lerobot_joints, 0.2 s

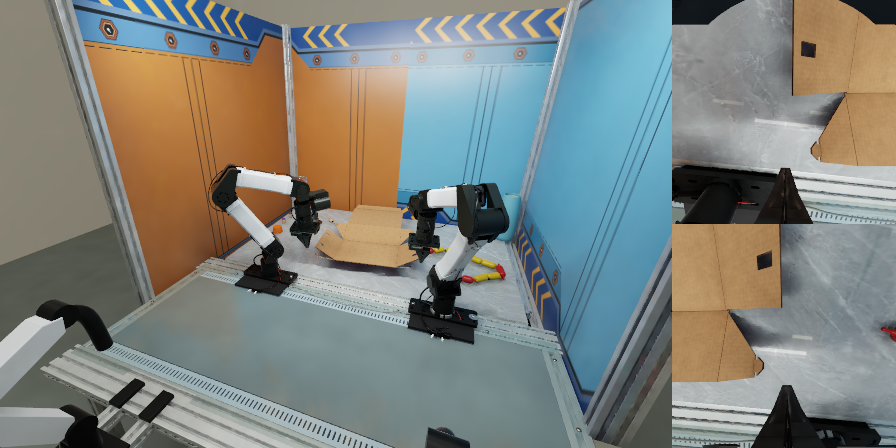R joints 32 63 43 -61 4 25, 166 -216 90, 17 2 -98, 12 -99 0, 0. L joints -47 56 41 -68 -8 -53, 122 208 92, 18 1 -98, 10 -99 1, 0. Camera -828 -270 634, 86 33 -39, 36 -93 0
{"right_j1.pos": 31.5, "right_j2.pos": 62.8, "right_j3.pos": 43.1, "right_j4.pos": -61.2, "right_j5.pos": 3.9, "right_j6.pos": 24.9, "right_grip.pos": 0, "left_j1.pos": -47.3, "left_j2.pos": 56.5, "left_j3.pos": 40.8, "left_j4.pos": -67.7, "left_j5.pos": -7.8, "left_j6.pos": -52.5, "left_grip.pos": 0}

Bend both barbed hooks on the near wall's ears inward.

{"right_j1.pos": 31.4, "right_j2.pos": 63.2, "right_j3.pos": 42.7, "right_j4.pos": -60.4, "right_j5.pos": 3.9, "right_j6.pos": 24.8, "right_grip.pos": 0, "left_j1.pos": -47.4, "left_j2.pos": 56.8, "left_j3.pos": 40.2, "left_j4.pos": -67.2, "left_j5.pos": -8.1, "left_j6.pos": -52.6, "left_grip.pos": 0}
